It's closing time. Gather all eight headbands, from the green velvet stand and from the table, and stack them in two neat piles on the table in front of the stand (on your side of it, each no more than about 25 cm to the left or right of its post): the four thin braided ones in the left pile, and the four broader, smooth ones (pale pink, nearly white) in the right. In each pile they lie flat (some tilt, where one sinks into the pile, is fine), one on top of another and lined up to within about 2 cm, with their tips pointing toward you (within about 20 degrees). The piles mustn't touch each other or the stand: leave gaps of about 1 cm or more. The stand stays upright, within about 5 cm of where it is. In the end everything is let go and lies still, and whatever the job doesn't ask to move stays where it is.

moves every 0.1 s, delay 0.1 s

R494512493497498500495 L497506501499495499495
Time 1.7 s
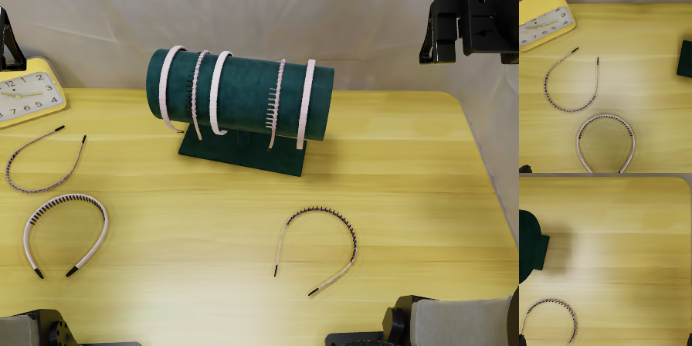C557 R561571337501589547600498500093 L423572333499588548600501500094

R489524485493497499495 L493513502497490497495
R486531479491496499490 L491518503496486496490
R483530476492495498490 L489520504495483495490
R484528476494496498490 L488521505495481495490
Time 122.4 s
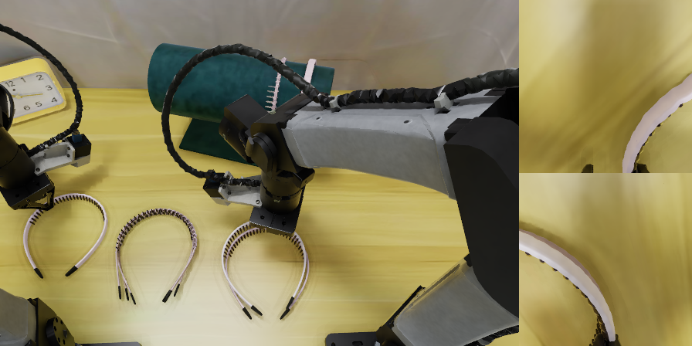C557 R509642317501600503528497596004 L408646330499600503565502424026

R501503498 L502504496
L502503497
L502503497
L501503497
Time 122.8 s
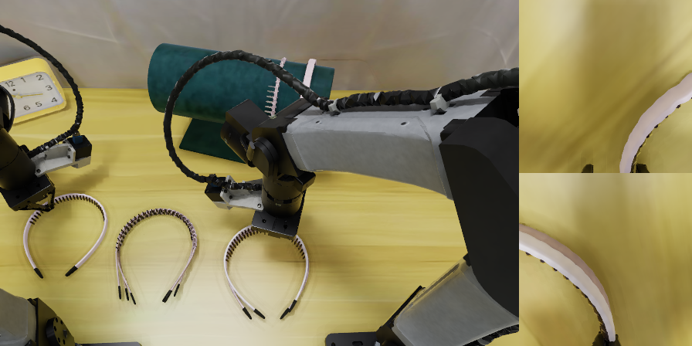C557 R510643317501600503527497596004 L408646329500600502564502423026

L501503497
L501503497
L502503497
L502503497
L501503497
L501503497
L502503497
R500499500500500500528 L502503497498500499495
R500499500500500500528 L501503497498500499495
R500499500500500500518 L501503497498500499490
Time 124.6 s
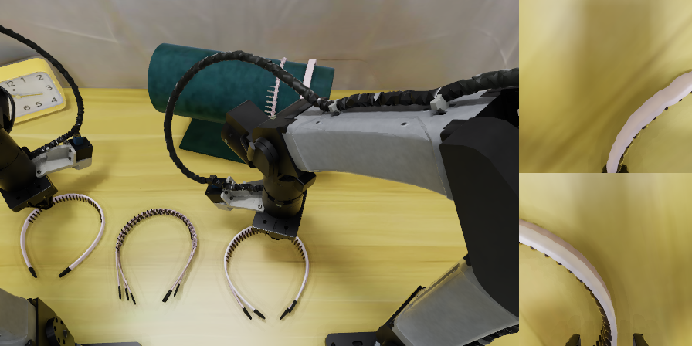C557 R511642316502600502527498596031 L409646329501600501564500423005

R501465505508507505500 L499503500
R506471504510511506500 L499503499499500501505
R511476503513516508500 L499503499
R514480503516519508500 L499503499
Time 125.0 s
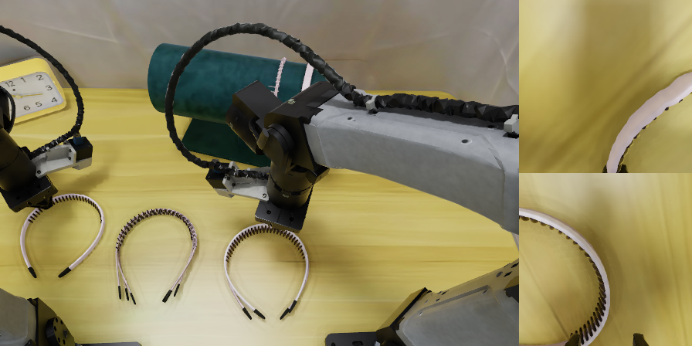C557 R511632316496600509532493595031 L409646329501600501564500423004

R515484504517521509500 L499502499
R513485508518522510500 L499502500
R511484512520522511500 L498502500
R511483514521523511500 L498503500
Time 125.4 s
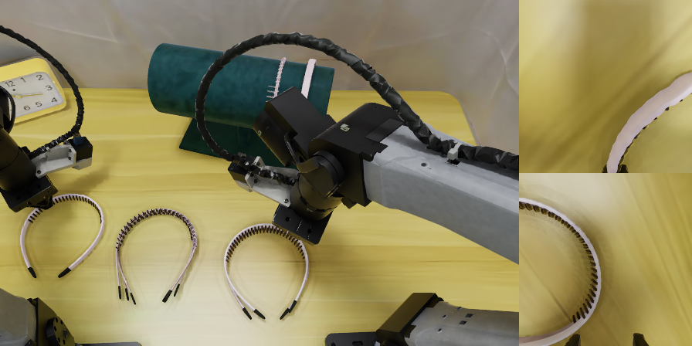C557 R516628314491597524548484586031 L409646329501600501564500423004

R511481515521523512500 L499489500
R510481515522523512500 L500475500
R510480514522523512500 L512467498
R510480514522523512500 L524461497
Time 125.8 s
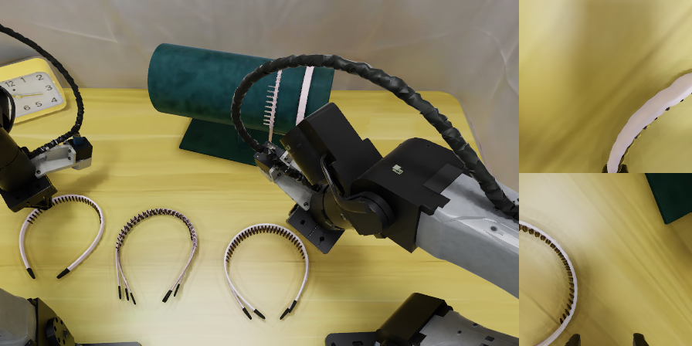C557 R521624315488590542566476571031 L409645328501600499564499423005

R506483514517518510500 L523466497
R505484514516517509500 L530473495
R505484514515516509500 L534480493501498500500
R505484512516516509500 L542482492
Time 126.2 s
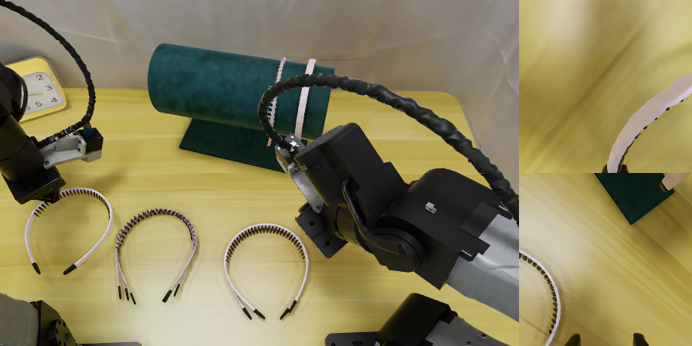C557 R524621315489583555578472557031 L417638328500600500562499422005

R504484512514513509500 L533484491
R504484512514513509500 L532485491501496500500
R505484512515514509500 L534485491501495500500
R506482511517515509500 L543485490502497500500
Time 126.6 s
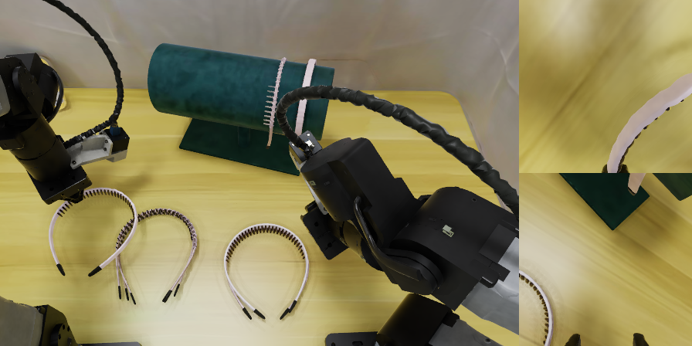C557 R526618316491577563584472547031 L426636326500600500561500421005

R504483511515513508500 L533485491502497500500
R506482511515514509500 L531485491502495500500
R507481512515515510500 L533486491501494500500
R508481510517516511500 L541485490501496500500
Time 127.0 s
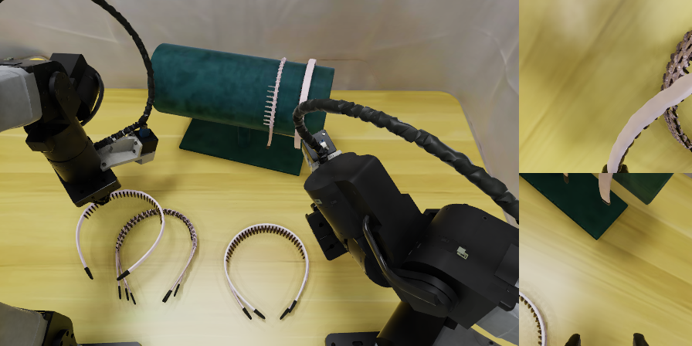C557 R529616316494569572589472535031 L440634324500600500560500420005

R505482510515514509500 L531485492502496500500
R506482510515514510500 L530483494503495499500
R507481510516516510500 L533481495504494499500
R509480510517517511500 L542480495504496499500
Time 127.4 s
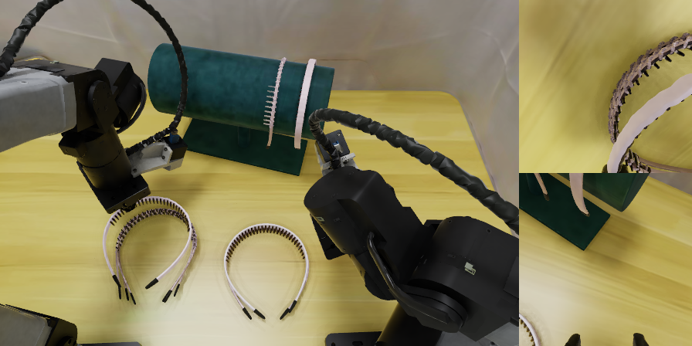C557 R531614317498562578593474524031 L451634321500600498560499420005

R507481509515514510500 L533480498504496499500
R509480509516515511500 L531481499504495499500
R509479509517515511500 L533482497502494499500
R509479508518516512500 L542483495502496499500
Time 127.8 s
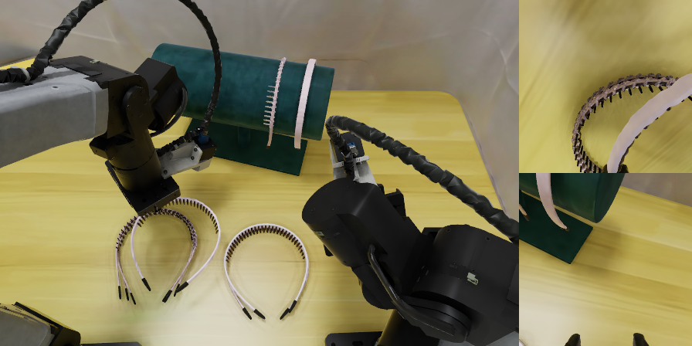C557 R533612317503555583596477512031 L462631319500600500559500419005

R508481508515514510500 L532485496502496499500
R508480507516514511500 L531486496502495499500
R509479507516515511500 L533485495501495500500
R509479506517515512500 L540484496501496499500
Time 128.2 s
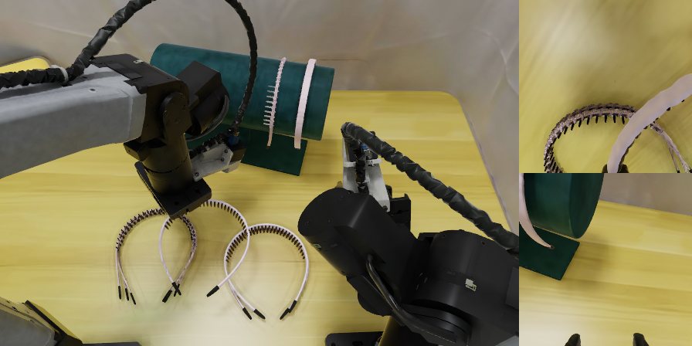C557 R535609318508547588598481501031 L473629317500600500559500419005

R509481505515514510500 L533485496502497499500
R508483505514513509500 L525485496502496499500
R508485504513512508500 L521486496501496500500
R508486504512511507500 L522486497501497500500
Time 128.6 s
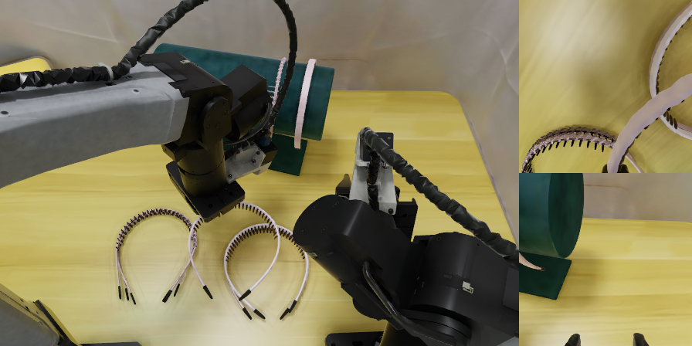C557 R537606319514540591599488490031 L484628316500600501559500419005

R507487503512510506500 L520487497502497499500
R506489503511509505500 L516488497502497499500
R505490503510507504500 L512488498502497499500
R505490503509507504500 L512488499
